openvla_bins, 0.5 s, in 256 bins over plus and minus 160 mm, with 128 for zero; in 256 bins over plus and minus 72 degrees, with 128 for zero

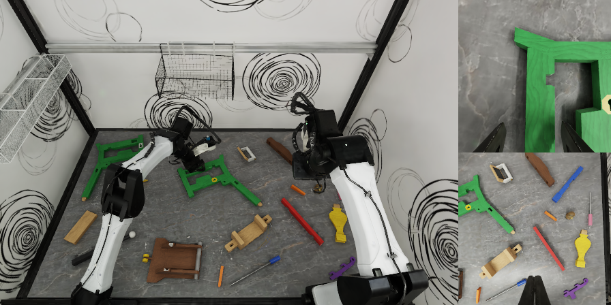R 210 50 736, -1 21 98, 100 1 0, 0. L -120 46 1073, 41 39 82, 45 70 -56, 58. Camera 897, 1 -64 -77

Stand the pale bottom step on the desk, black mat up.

128 128 128 128 128 128 0 128 127 127 128 128 128 159
